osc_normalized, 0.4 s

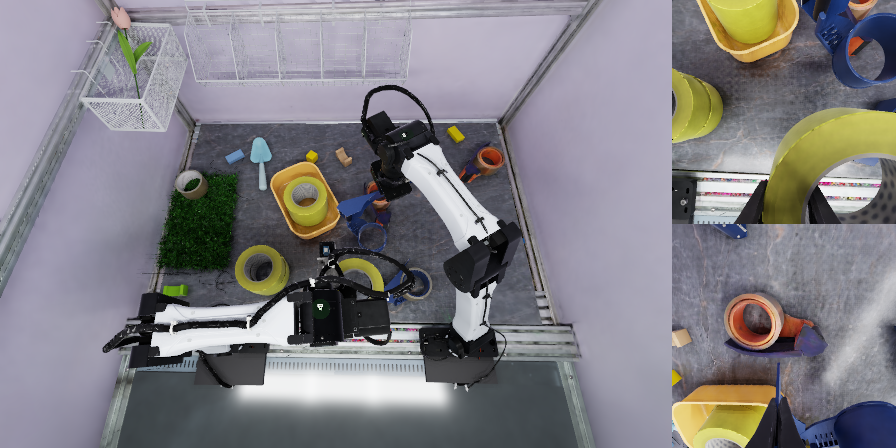R 369 -109 178, 15 -2 -99, -92 -38 -13, 3. L 111 28 207, 48 0 -88, 5 -100 3, 28. Camera 0 0 851, 38 3 -93, 2 -100 -3

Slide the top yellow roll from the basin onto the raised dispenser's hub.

[0.000, 0.000, 0.000, 0.000, 0.000, 0.000, 1.00, 0.003, -0.006, 0.007, 0.000, -0.002, 0.004, 1.00]
